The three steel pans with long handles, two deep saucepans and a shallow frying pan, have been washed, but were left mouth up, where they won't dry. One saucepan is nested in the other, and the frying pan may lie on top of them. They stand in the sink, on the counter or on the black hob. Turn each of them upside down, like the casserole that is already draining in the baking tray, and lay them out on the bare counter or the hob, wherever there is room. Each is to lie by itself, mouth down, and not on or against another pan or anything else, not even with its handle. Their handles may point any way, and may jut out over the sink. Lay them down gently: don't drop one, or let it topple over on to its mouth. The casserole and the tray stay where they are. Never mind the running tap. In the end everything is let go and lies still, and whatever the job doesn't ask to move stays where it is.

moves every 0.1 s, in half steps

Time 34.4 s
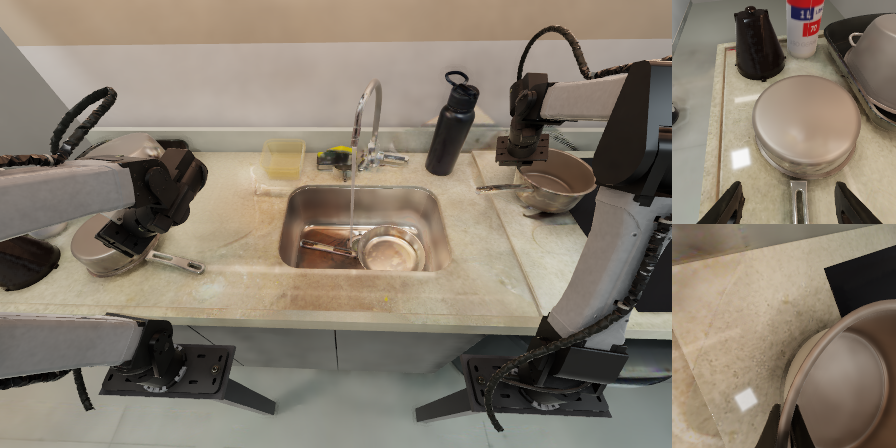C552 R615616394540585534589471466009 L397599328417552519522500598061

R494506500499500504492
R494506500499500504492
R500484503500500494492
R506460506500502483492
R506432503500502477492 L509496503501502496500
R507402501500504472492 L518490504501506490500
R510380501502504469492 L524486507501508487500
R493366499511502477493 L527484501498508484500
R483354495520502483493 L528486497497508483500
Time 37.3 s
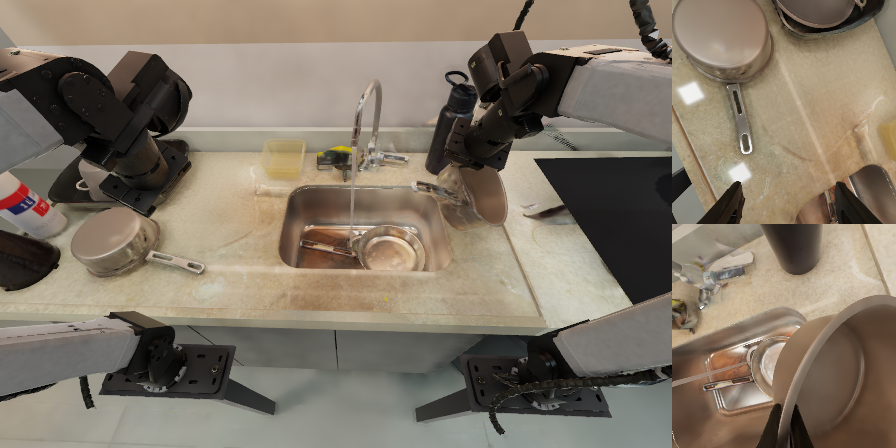C552 R557588362492586550592526471008 L427579334465584541542475587061

R419406491549504536493 L542482496495514479500
R416406494550504537493 L541484498495516479500
R417404497550506540493 L542486499495516479500
R412402499553506543493 L542488499495516479500
R411398500553508546493 L545486499495516479500
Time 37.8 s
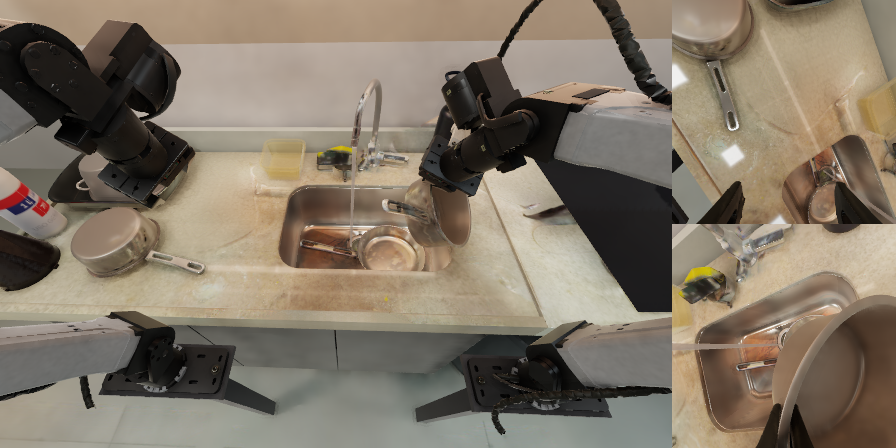C552 R541590352478581555587541474008 L434574334480588544544469584061

R411392503553508549493 L547486501495516479500
R411384509552510550493 L548484502495516479500
R410376513552510553493 L545484502495516479500
R407370513553512554493 L545484502495516479500
R433370524550512549493 L534492499496512485500
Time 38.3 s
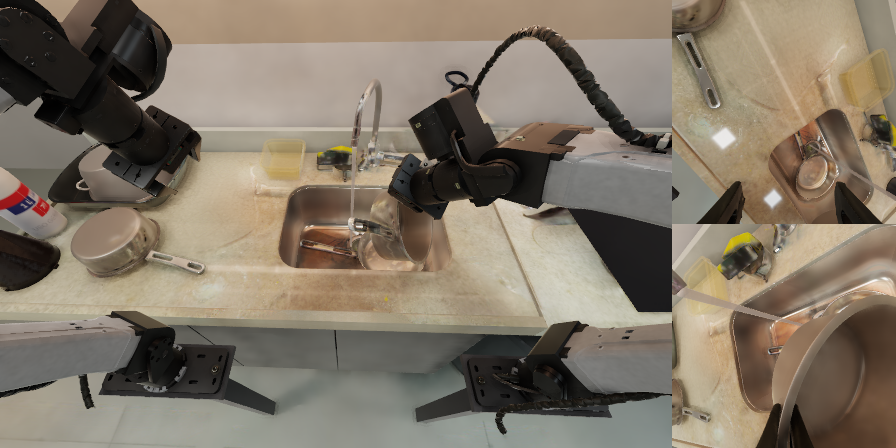C552 R525591344465573558580556479008 L441569335494589545546462581061

R430364527549512550493 L535492501496514485500
R454364536546514544493 L525498500494510489500
R438360532547514549493 L533492504497512486500
R448368531545512546493 L525496502497510489500
R430368524546510550493 L531492502498512487500
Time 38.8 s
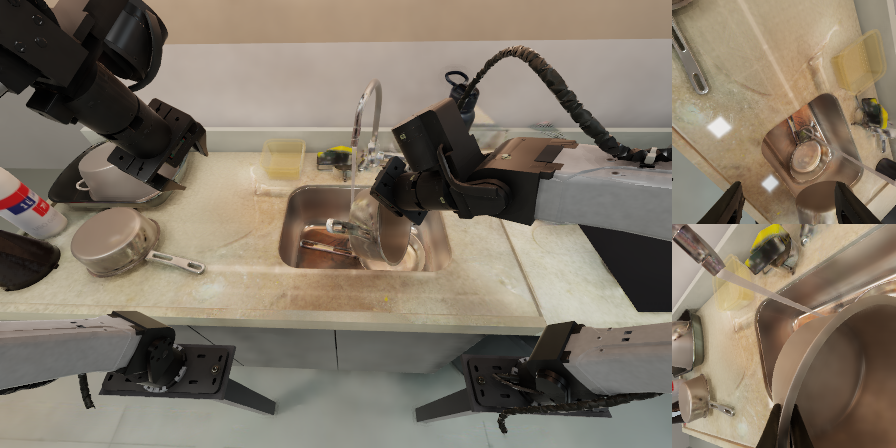C552 R517588342458566562574565481008 L445567335503590544546460579061

R417366523543510556493 L538486504498512484500
R430368527542510552493 L533488504498512487500
R418364527541510556493 L534486505498512484500
R443364533540512550493 L525496502497510489500
R431362531542512554493 L530490504498510484500
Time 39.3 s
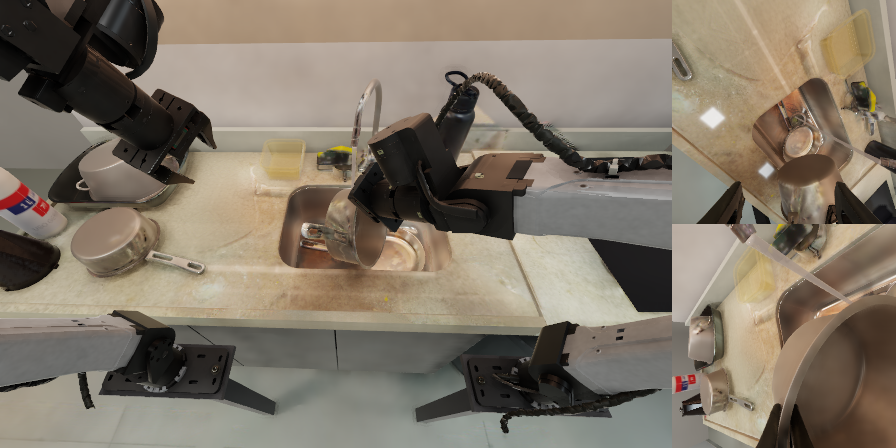C552 R506588340452559564568572484008 L449564335512589544547456577061

R444362529539510552493 L524494504498510490500
R457362530539512549493 L518496504498508493500
R441356532538510556493 L527492504500510489500
R450358535538512553493 L524494504498508490500
R454360533538510550493 L518496504500508492500
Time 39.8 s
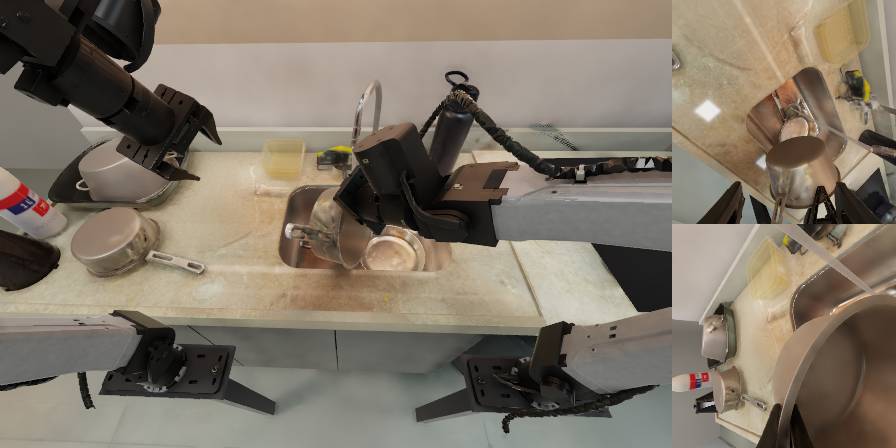C552 R500588340448555565563576486008 L452562335518588544546453575061

R468356530535510548493 L513500504500506494500
R475352532536512546493 L510502504
R476356530535512545493 L510502504
R479356530535512545493 L509502506
R448354528536508555493 L520494505500506492500
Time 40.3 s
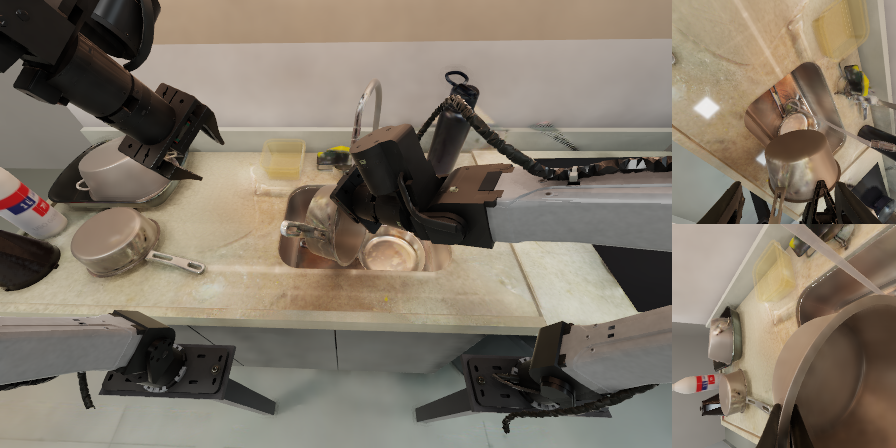C552 R499586341448551568560579487008 L453562335520588543547453575061

R449360523533506552493 L518492507501506493500
R428368520532502556493 L524486507503506489500
R416378533534498560493 L533476509504508484500
R407388547535496564493 L541468509504512479500
R419398547532496559493 L538472509503510480500
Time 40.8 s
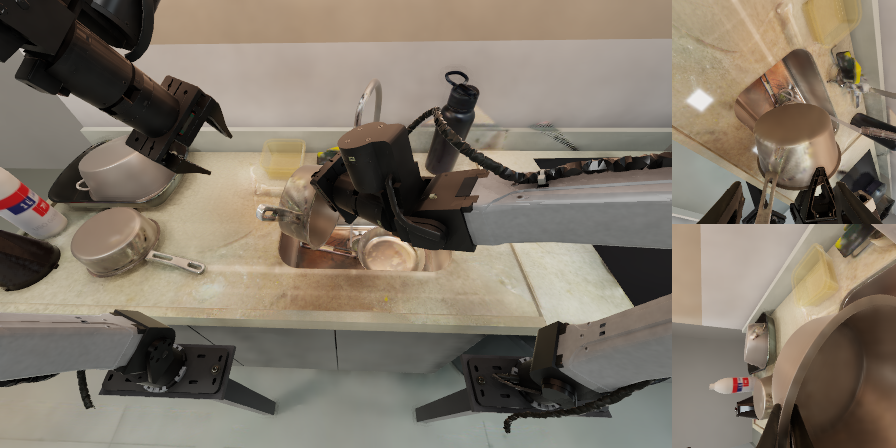C552 R490579344441536573547588495008 L457560336527587542547450573061

R441392552533496557493 L535476506503510480500
R458378554535496559493 L531480505503508483500
R467368560538496559493 L530478507503508483500
R474370553536496555493 L526480508503506486500
R479376541533496549493 L523482508503506489500
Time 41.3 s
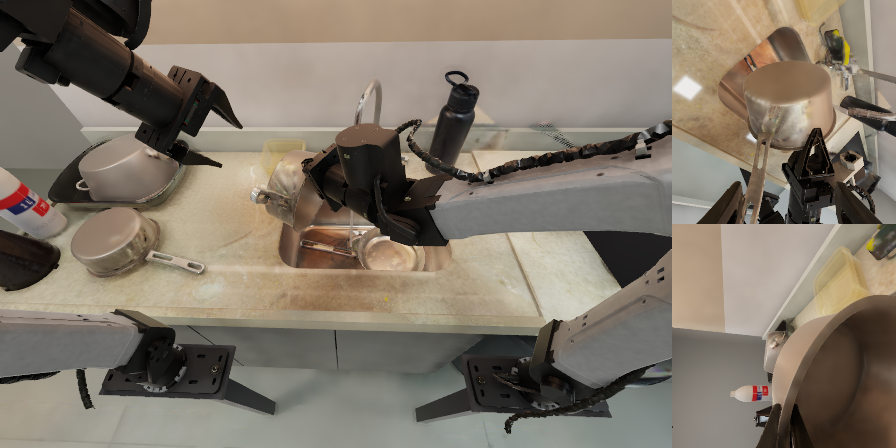C552 R485578353438522575534594501008 L462557336538583540545446571061

R482380530532494545493 L520484505501504490500
R483386526532492542493 L517486505503504491500
R486390526532492539493 L516486504503504491500
R488392524532494539493 L516488504503504491500
R490394524532494536493 L514486505503504491500
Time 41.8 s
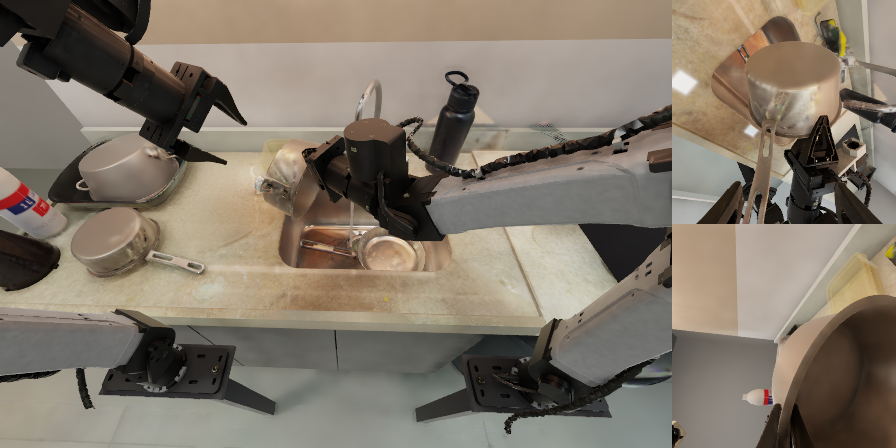C552 R485575357436515576528596504008 L464555336542582539545444570061

R490394524532494536493 L516486507503502491500
R490396519530494535493 L513488507504502493500
R487396513530494532493 L510490507503502494500
R486396506529494531493 L509492506
R485396504529494531493 L506492506
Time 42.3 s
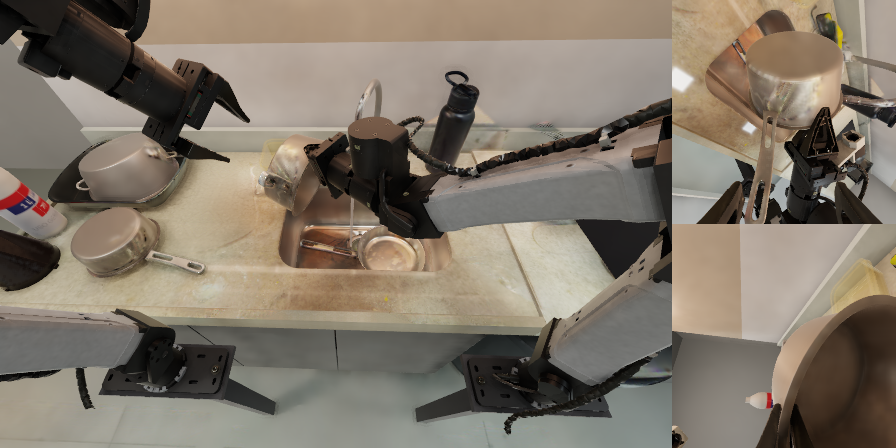C552 R485575359436513576526596506008 L465555336544581539544443569061

R485398504527494532493 L506494506
R486398506527494532493 L504492504
R489400503526496531493 L504494504
R493412502523496528493 L501496504
R499428501520498522493 L501498504
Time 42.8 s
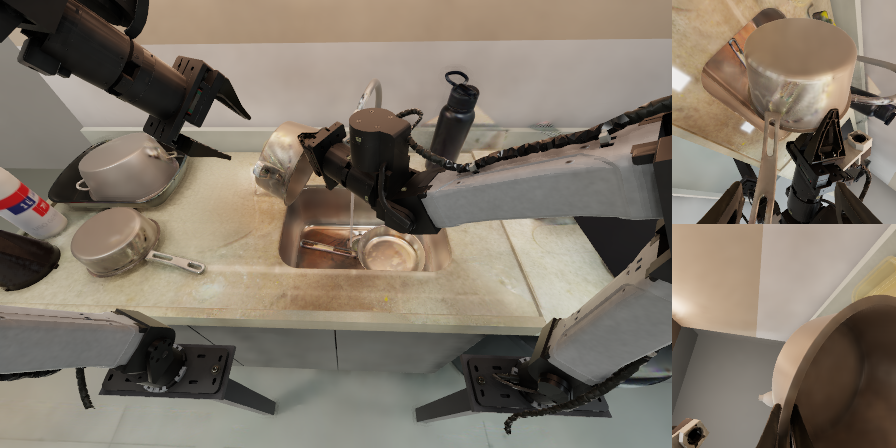C552 R483568360434504575520597512008 L466554337545580539544442568061

R501446501516500518493
R503460500512500514493
R503468500509502511493
R503478500506502508493
R503484500504500507493
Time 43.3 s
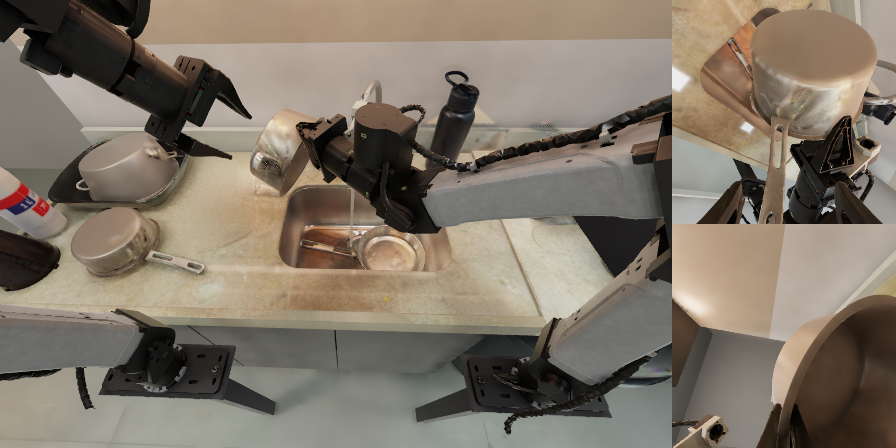C552 R483564360433497575515598517008 L466554337545580539544442568061

R503488500504500504493
R501490499
R501490499
R501492499
R501492499
R501492499
R501492499
R501492499
R501492499
R501492499
R501492499
R501492499
R501492499 L518524498503506497500
R501492499 L534544499504512496500
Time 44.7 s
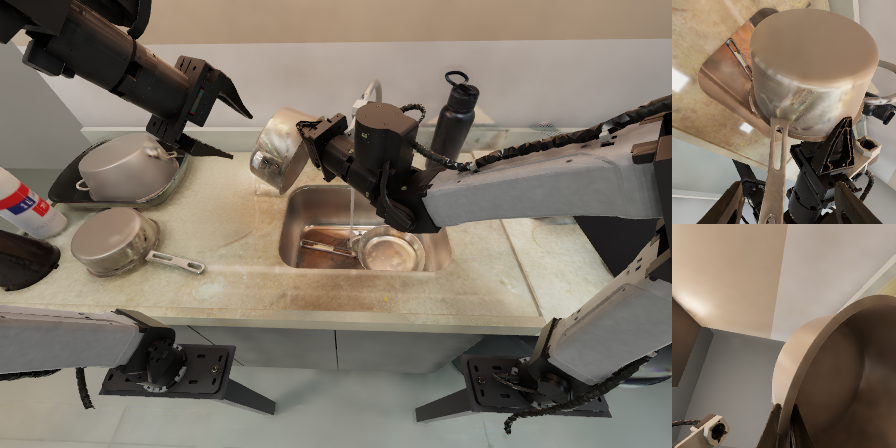C552 R483563360434497575514597517008 L467555337546580539545441568061

R501492499 L540556499506514494500
R501492499 L538548506506510494500
R501492499 L534534514508506494500
R501492499 L530526515508504494500
R501492499 L524524512507502496500
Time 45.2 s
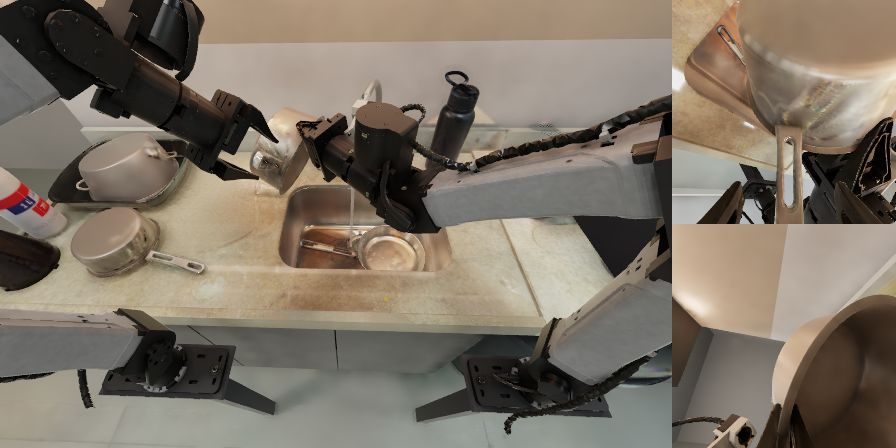C552 R483563360434497575514597517008 L474565338550579536548440564061

R501492499 L516518510506502497500
R501492499 L511516508
R501492499 L509516508
R501492499 L509522508
R501492499 L507526507
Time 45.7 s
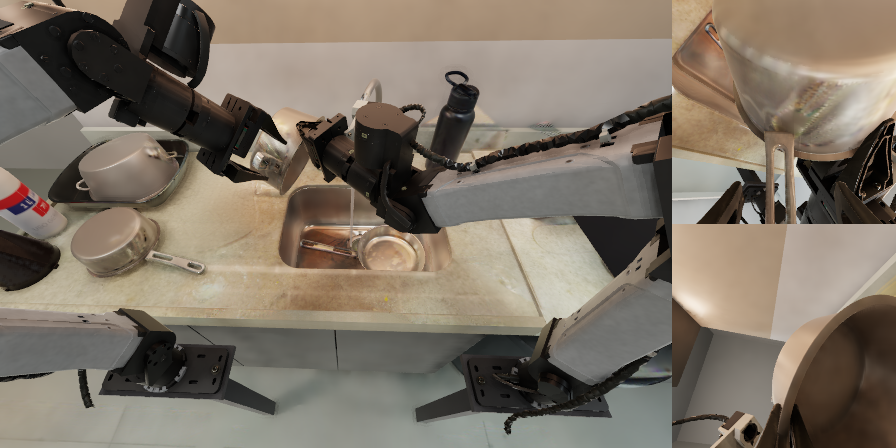C552 R483563360434497575514597517008 L477567339552577538548437561061

R500492500 L507528507
R500490500 L506526508
R500488500 L503522506499498501490
R500490500 L500520506499498501490
R500488500 L499518501497498503494
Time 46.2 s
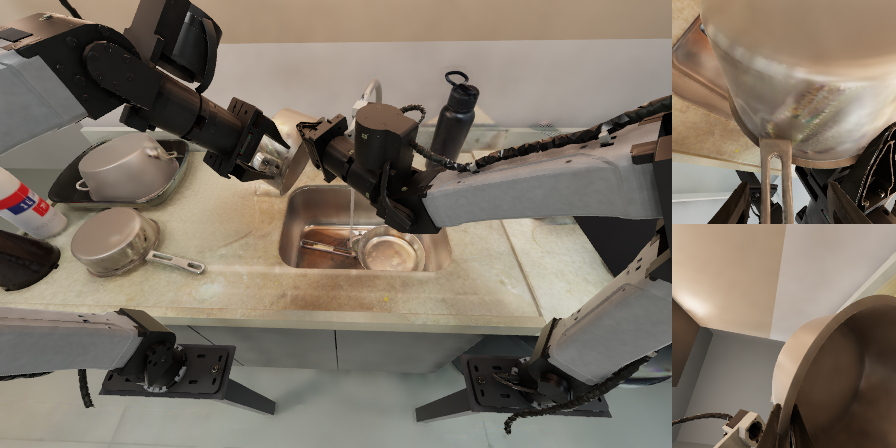C552 R483564360434497575515597517008 L478568340553576538547437561052

R500488500 L499516501
R500488500 L497516500
R500488500 L497516500
R500488500 L497516500497498503460
R500488500 L497512500499498501460
R500490500 L499506501500498503466
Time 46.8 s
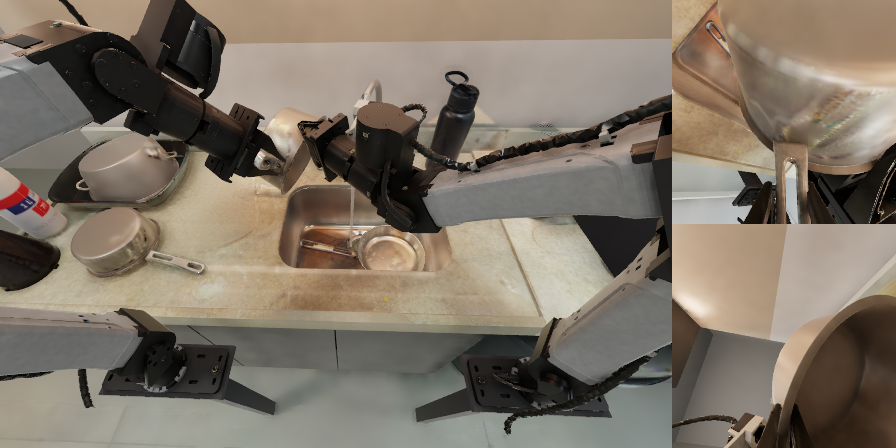C552 R484563361434497575515597517008 L478570340552577537548438562022

R499490499 L500500503503498500478
R499490499 L500500503501498501478
R499490499 L500500503500498500478
R499490499
R499490499
R499490499
R499490499
R499490499
R499490499
R499490499
R499490499
R499490499
R499490499
R499490499
R499490499
R499490499
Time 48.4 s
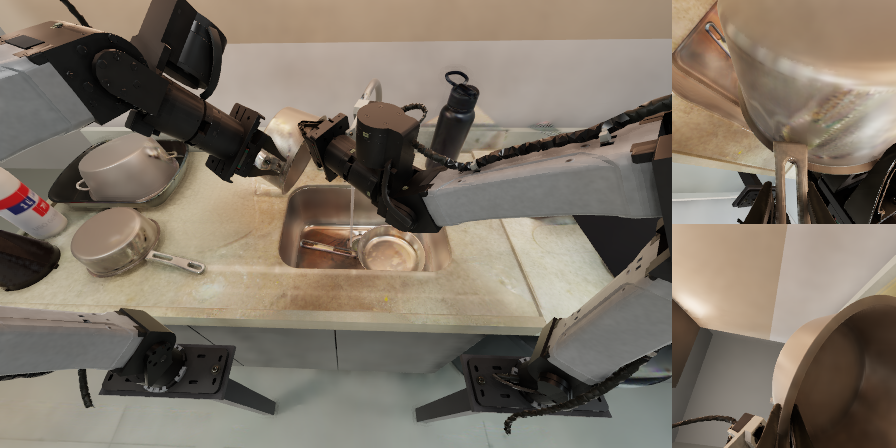C552 R484563361434497575515597517008 L478570340551577537548438562023

R499490499501500504537 L504476513511500494490
R499490499501500504537 L512454522521502490490
R499498499501500501527 L515440528531504488490
R503522503497502489500 L516422535541508487490
R519528480496500487500 L498426548539508491490
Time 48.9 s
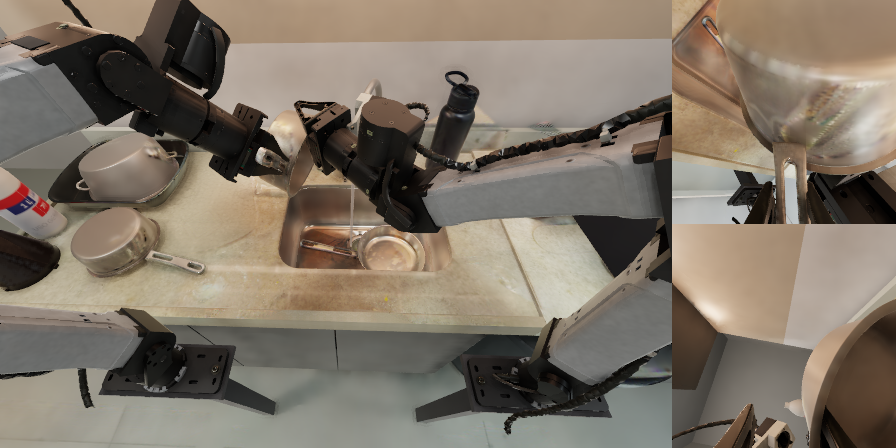C552 R484558361436489576507598520045 L479570340553577537546438563022

R539532457497498486500 L481430560541508495490
R542536451494498486500 L476432563540506497490
R552542467495502476500 L450446572543502511490
R554552488495506465500 L435456573544500520490
R557606508485510447500 L437450565550508523490
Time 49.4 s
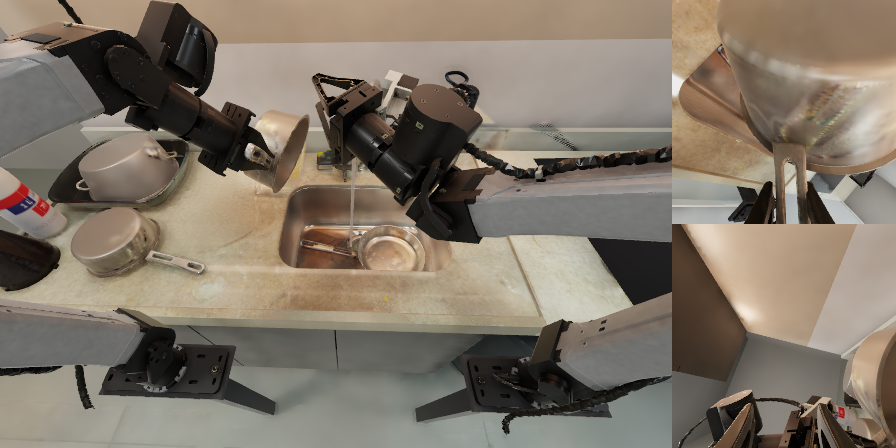C552 R494543352437475574499595531045 L470574347545580540546441567022

R534648519475510442500 L465432550551514513490
R512668522469506443500 L492424540548520505490
R495672520467504448500 L509422531545520499490
R492666517467502451500 L515420528542520496490
R495660517468502452500 L515420528541520495490
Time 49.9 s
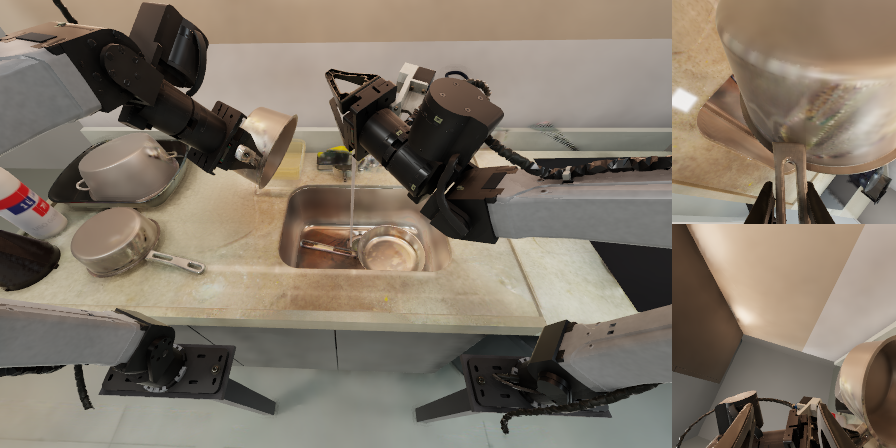C552 R498543353438478575505594532045 L465575349539582542551442564022

R495660517467502454500 L516420529541520495490
R495646517470502457500 L515422528539516494490
R496618516474502464500 L486438537541510506490
R500582511480502472500 L457460542543504519490
R503552506486502480500 L453476540534500522490
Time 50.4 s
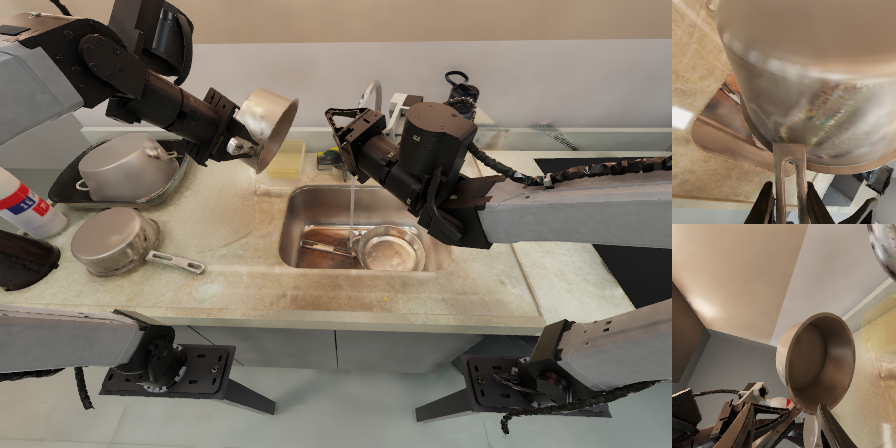C552 R498559355437495578521595523045 L463569351540577550556436553022

R506534506490502485500 L436504541530494532490
R507526507491502486500 L426526537526490542490
R506522506494502489500 L441528529520492534490
R506516506494502489500 L434528528522490538490
R506512506496502490500 L427524532526488542490
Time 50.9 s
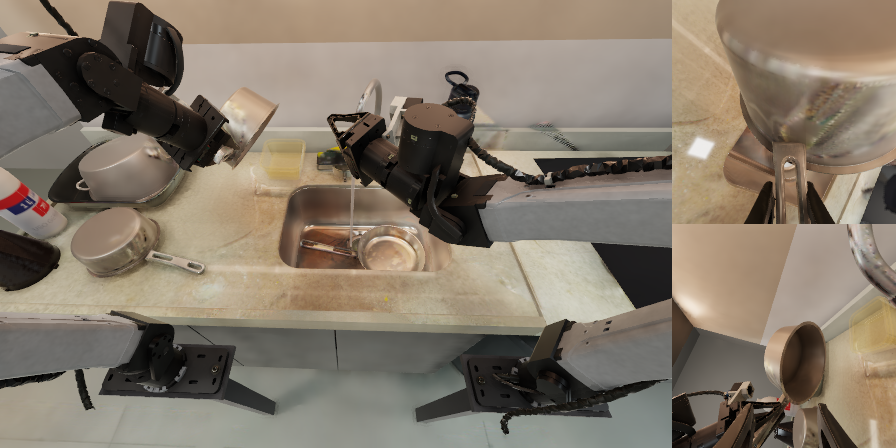C552 R498562356438500578526594521045 L453574354524579557566444550022

R509512508496502490500 L417528534531486549490
R511508508496504490500 L409528537532482553490
R510506507496504490500 L406528540533480555490
R509504506496502490500 L406526540535480556490
R510500507497504492500 L406524540536480555490
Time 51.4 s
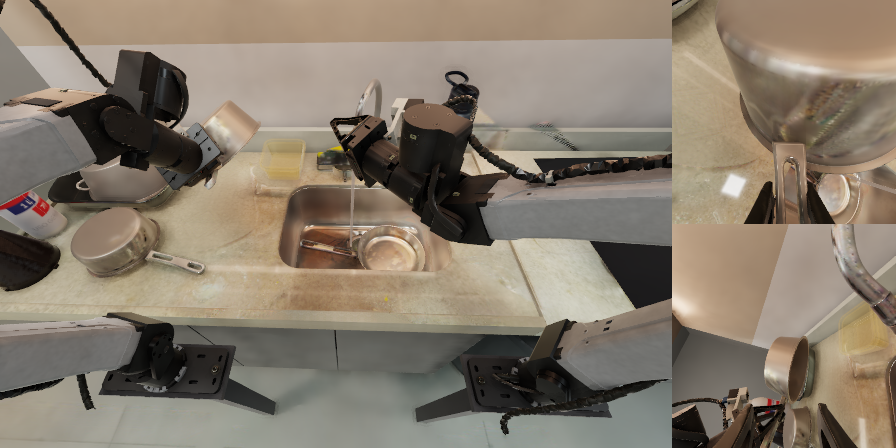C552 R500564357439504579531593520045 L439585356500576565579460547022

R511494508497504492500 L409520540538478556490
R511490508498504493500 L410518541539478555490
R511488508500504492500 L413516541541476556490
R511482508500504494500 L419518541542476554490
R510478507 L423520542542474554490
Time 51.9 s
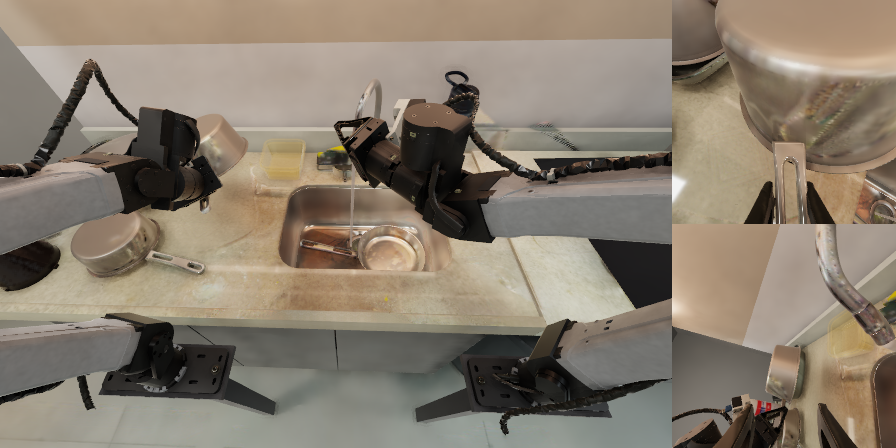C552 R502567359440507580536591518045 L428598358477565572587481545022

R509478506501502496500 L440530548542476549490
R509478506 L453540549539476546490
R506476503 L467524540534478533490
R506474503501502499500 L474520530533480524490
R506474503 L479518527536482515490
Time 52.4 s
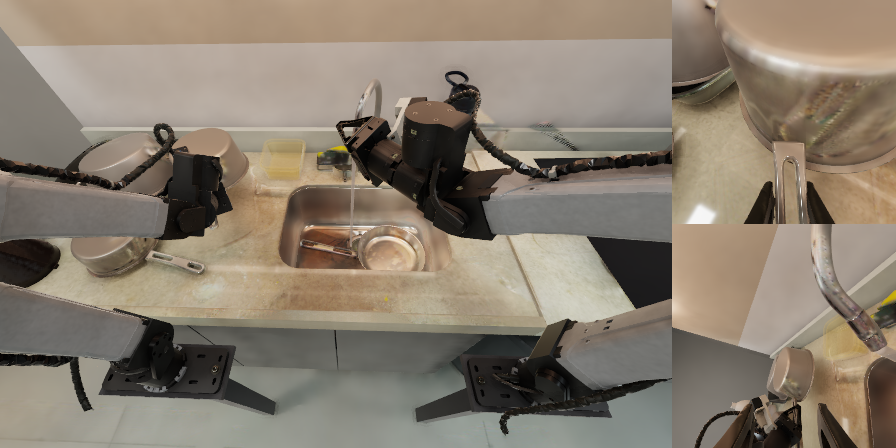C552 R503567359441509580538590519045 L423612363463554575589498545022

R506474503 L479508522536480509490
R509474503500502497500 L476520510530480507490
R507474504 L477524503527480504490
R507474504500502497500 L479518502527480501490
R510474504501504499500 L479516499524482501490
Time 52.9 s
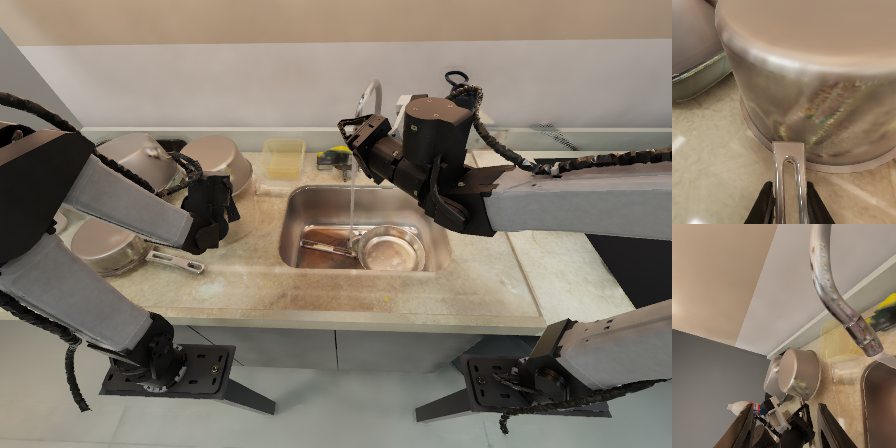C552 R503567360442510581541590518045 L423622365461550577589499545022

R510476504501504496500 L481520485511484503490
R510476504 L483528475501488504490
R511474505 L482536461492490506490
R511472505501504499500 L482548452485492507490
R510472504 L484540459487492504540
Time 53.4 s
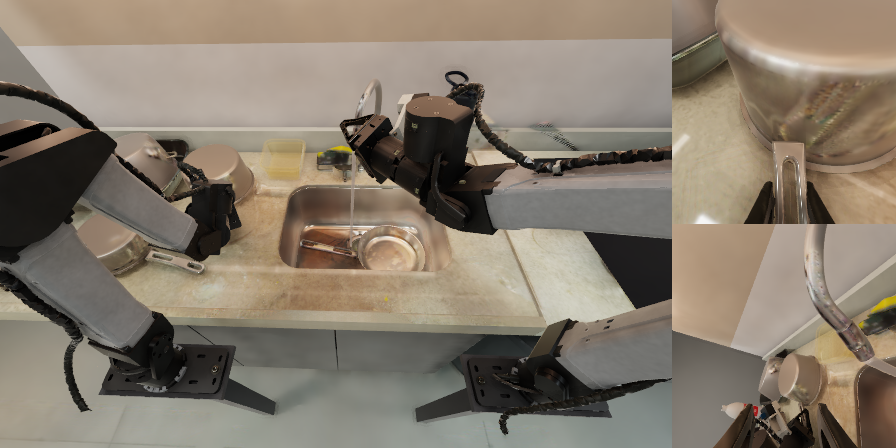C552 R504568361443512581543588518045 L422626363461552576589502545025

R507470501 L485532466492490503540
R506472500 L485526469494490503533
R506472500 L484546456482492505500
R506470500 L484558445476492505500
R506474500 L483564442473492505500
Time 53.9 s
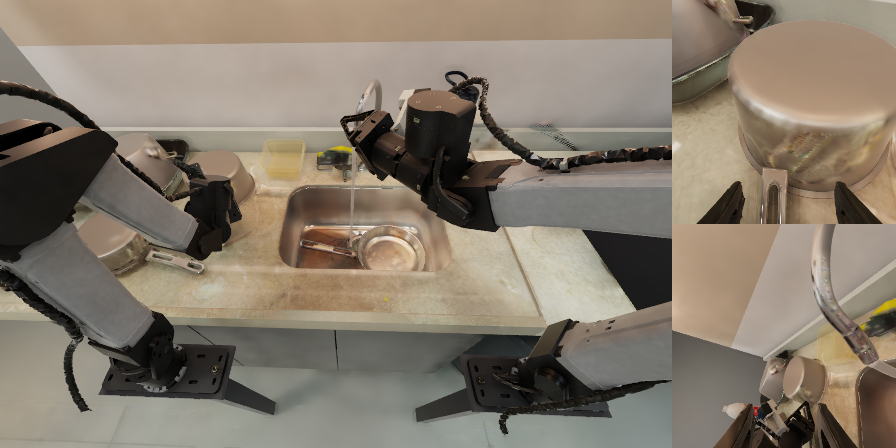C552 R505565361443511581543588519045 L422622366460546579589497546061

R503486500 L485564444472494506500
L491528446473496505500
R501508501 L498488453479498505500
R501506501 L502472466486498503500
L524462473487500499500
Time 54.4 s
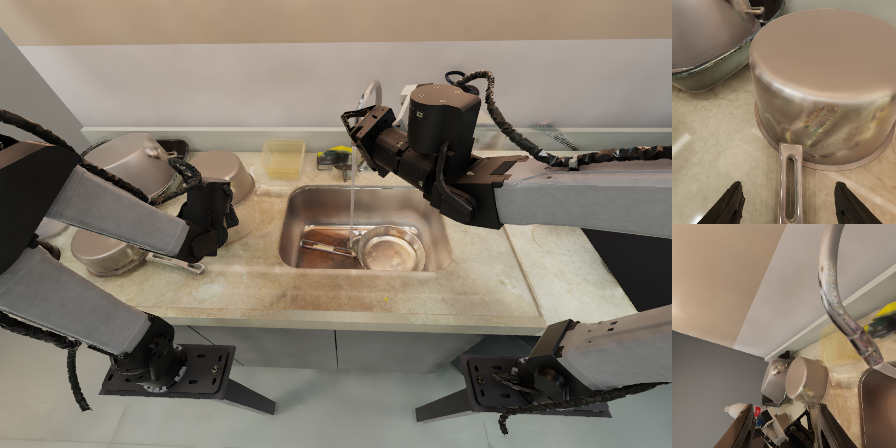C552 R505564361443511581543588518045 L423620360458550576588500548061

L542476474477502495500
L551480477476504493500
L559482476476502490500
L563498469472502489500
L570506468467502488500
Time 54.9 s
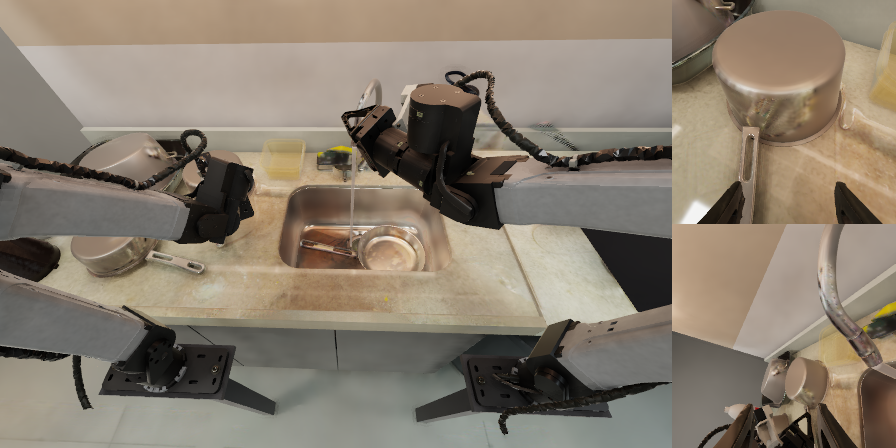C552 R505564361443511581543588518045 L436613359466558574590497543061

L572512469467502488482
L574520472467502485482
L577534472464504485490
L580542472463504484500
L582540473464506482500
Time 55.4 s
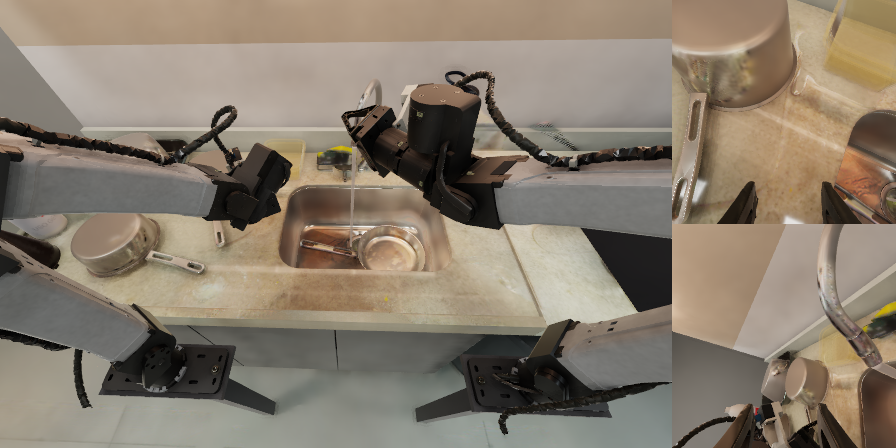C552 R505564361443511581543588518045 L454613358475570567591493540044

L582540476466506481500
L582544476466506481500
L582548476466506481500
L583552475466506481500
L580556475464506479500
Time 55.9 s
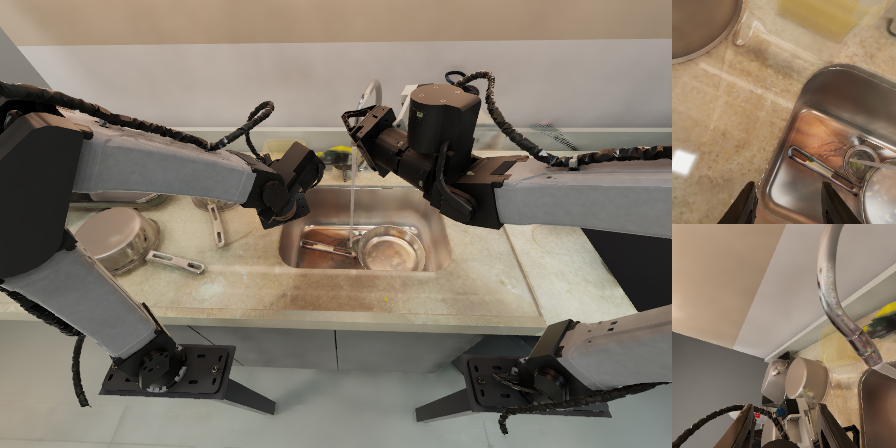C552 R505564361443511581543588518045 L469619357486580559592488538044

L579560476464506479500
L576562476464508479500
L576568473464508479500
L576570473463508478500
L577570475463508478500
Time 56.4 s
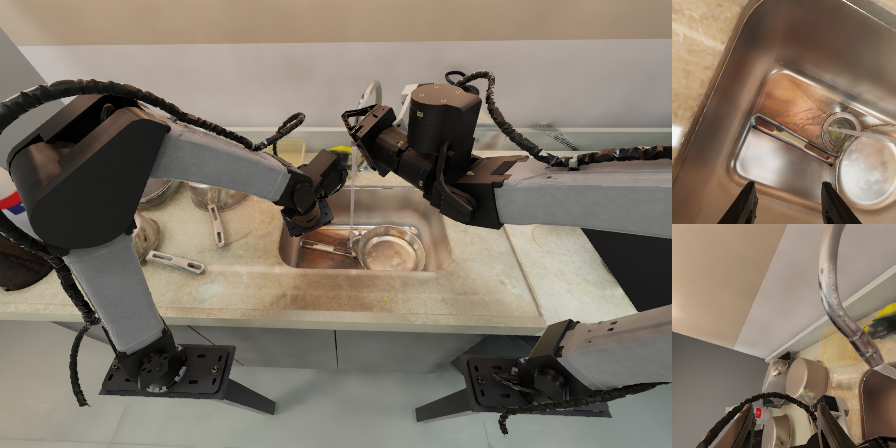C552 R505564361443511582543589518045 L485630355500590544591482537044

L579568476464508477500
L580568475467508476500
L579568473467510476500
L577568469467510476500
L572564469469508478500
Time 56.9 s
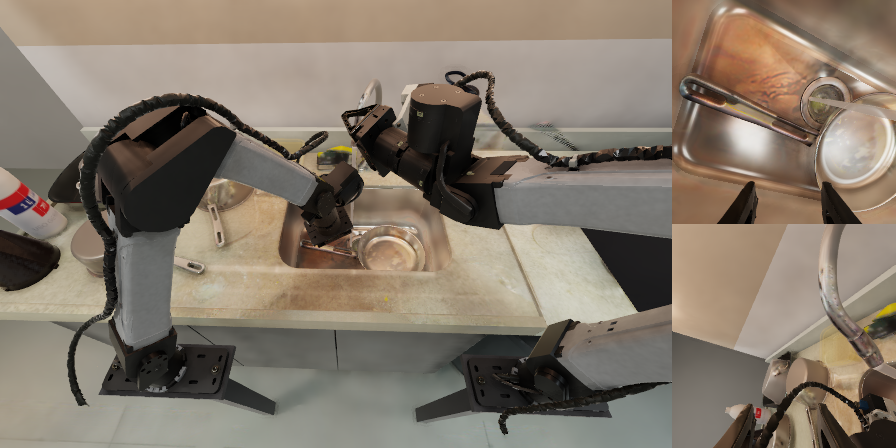C552 R505564361443511582543589518045 L499642354514595529590476537044

L563556469470506479500
L552544472474506483500
L543538472476506485500
L536532474479506488500
L531530474480504492500
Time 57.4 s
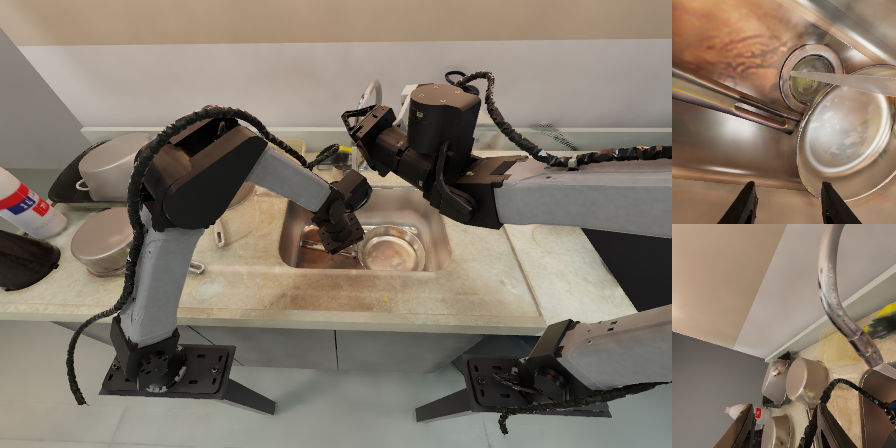C552 R505564361443511582543588518045 L507649351523595519588471538044

L522530474482504493500
L519528474483504495500
L515526476483504495500
L515526479484504496500
L517526477484504496500
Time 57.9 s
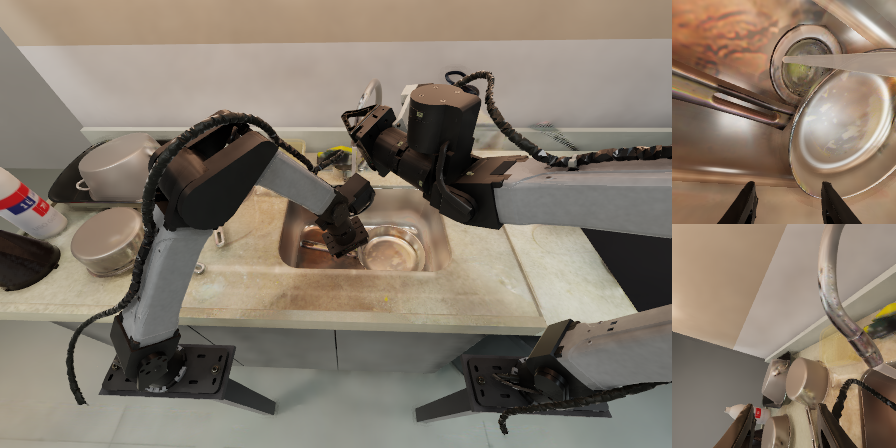C552 R505564361443511582543588518045 L511652350527595515587469538044

L512522479486504497500
L507520479487504499500
L504516482487502499500
L503514483489502500500
L500516483489502500500
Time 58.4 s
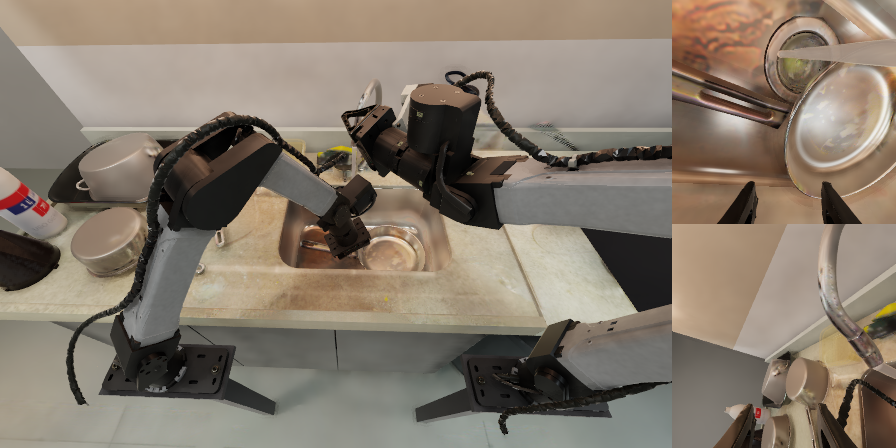C552 R505564361443511582543588518045 L512653350529595514587468538044

L500516483487502502500
L497514483489502503500
L497510486492502503500
L494504489
L497502494
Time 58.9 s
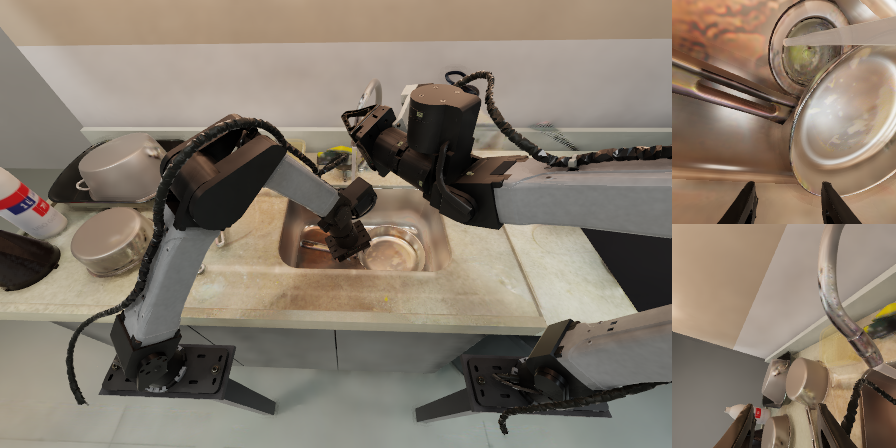C552 R505564361443511582543588518045 L512654348528595510587470539044

hold
hold
hold
hold
L513524498
L524542495501498499500
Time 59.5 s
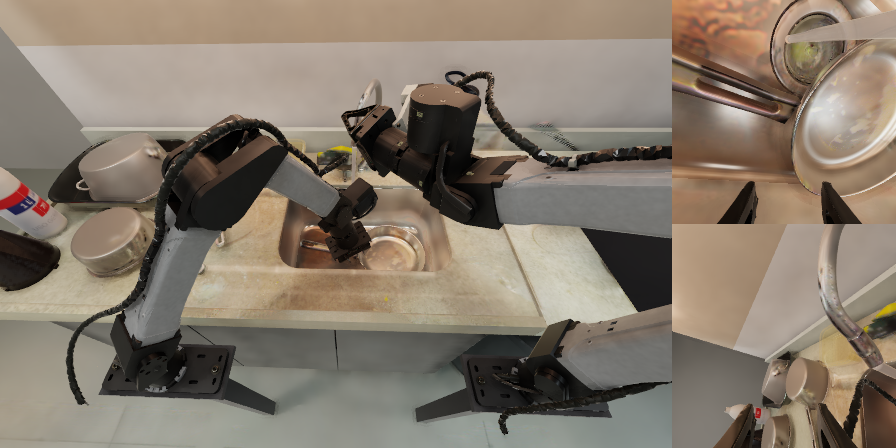C552 R505564361443511582543588518045 L513656347528596509588471539044

L531554494
L524540498
L521526510504494496500
L522518518506494494500
L520518519506496494500
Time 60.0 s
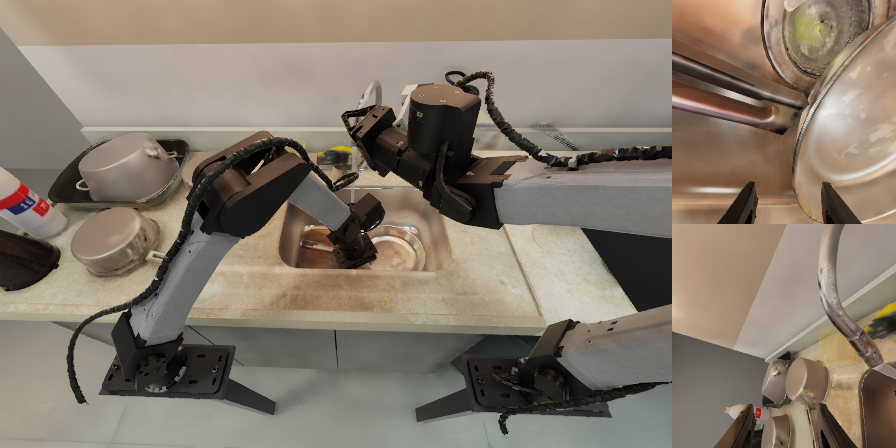C552 R505564361443511582543588518045 L517664345528596507588472539044

L513522515506496497500
L509520511
L506514511
L509510514
L507512513
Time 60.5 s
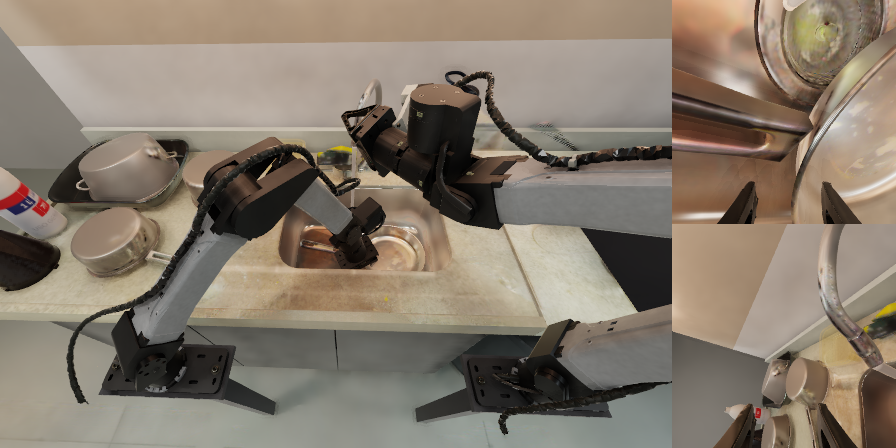C552 R505564361443511582543588518045 L517668346528596508587471540044

L507514513
L504512510
L504506510503498500490
L504500510504498499490
L504498510504498499494
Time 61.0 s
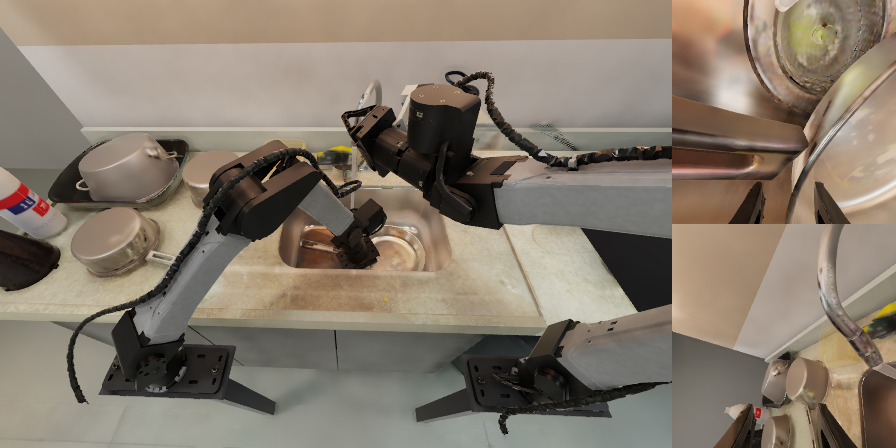C552 R505564361443511582543588518045 L519670347528596508587471540035

L500500506
L500500506
L499500504
L499502504503498500465
L497502503501500501465
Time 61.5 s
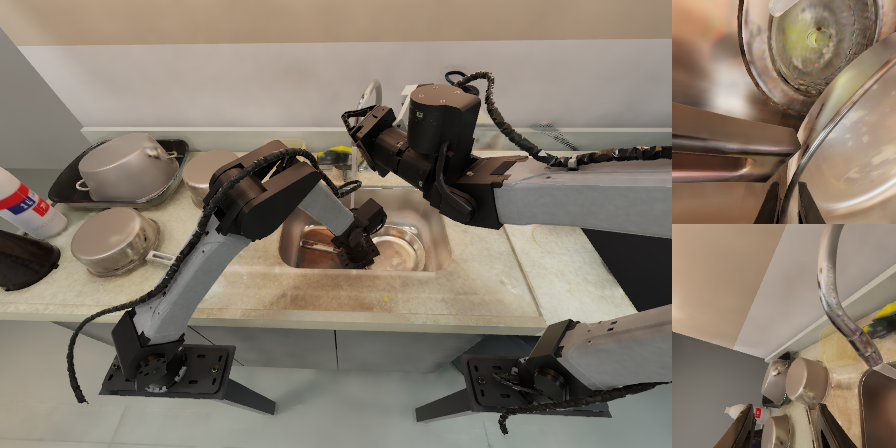C552 R505564361443511582543588518045 L520670348530595510586469541009

L496502501501500501486
L490504496
L490504496
L490504496
L490504496
L490504496
L490504496
L490504496
L490504496
L490504496
L490504496
L490502496
L491502497
L491502497
L493502496
L493502496
L493502496
L491502497
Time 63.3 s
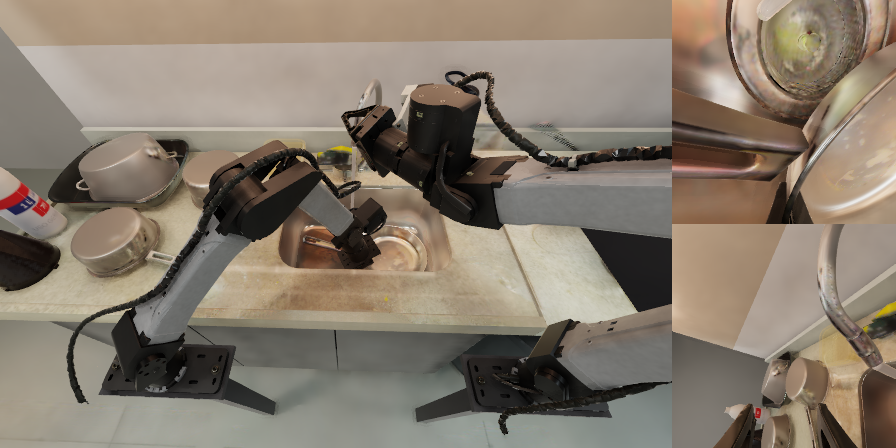C552 R505564361443511582543588518045 L520670348531594511586467540003

R500500500500500500517 L500474503503500497497
R500500500500500500517 L509444508507500490497
R500500500500500500510 L514432511508500486497
R503498500497498497500 L529410522514498483497
R508496500493496496500 L547390535517498480497
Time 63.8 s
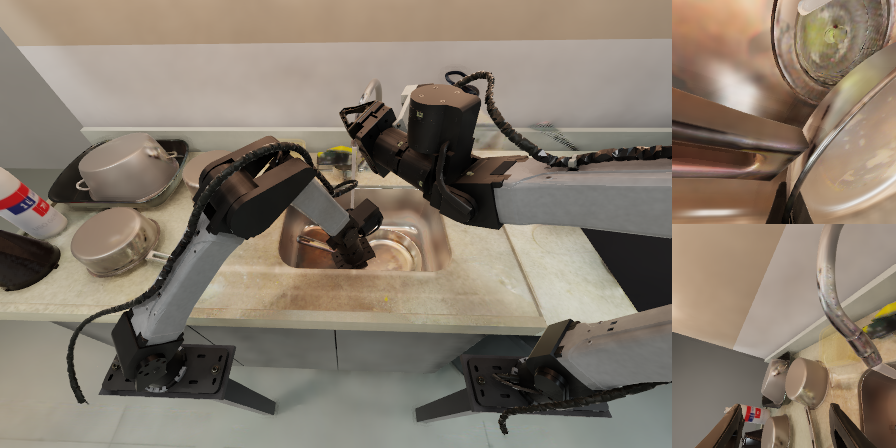C552 R506565362443512582543588517061 L515667345526596509588473539003

R514492500490494496500 L560372544521496476497
R508484497493494499500 L570380548521496470497
R503470494497494503500 L580390552521496464497
R496460493503494506500 L590398559522496457497
R497458494504496507500 L594402561522496454497
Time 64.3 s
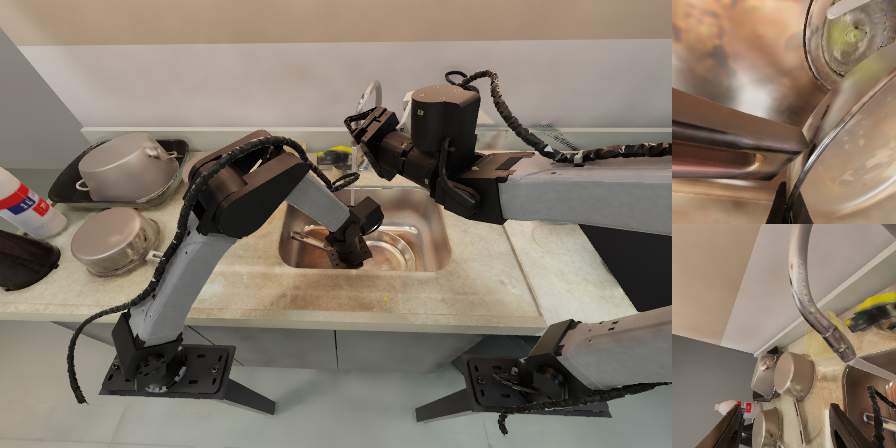C552 R507568362443519580547587513061 L511664343517598508590481538003

R497458494504496507500 L596402562522496454497
R499458496504498507500 L594402561522496454497
R500462497506498506500 L594404561522496454497
R506474497500498503500 L594388561525498457497
R511490497493496499500 L586382561538498470497
